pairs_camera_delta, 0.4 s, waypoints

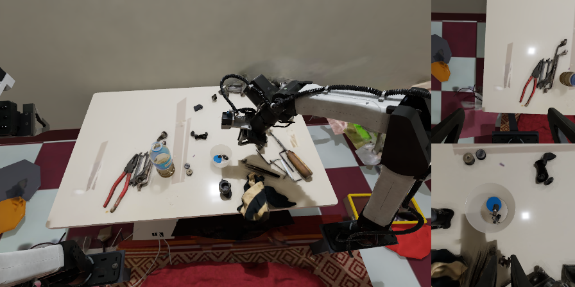R 85 -9 714, -46 49 74, 4 -82 56, 15. L -442 -34 486, -5 12 99, 99 -10 6, 94. Camera 691, 0 -56 -83

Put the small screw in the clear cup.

R: position x=-58 y=+13 z=-11 rotation rx=-0.3 ry=+14.8 rz=+10.1 grip=-6 | L: position x=+0 y=+0 z=+0
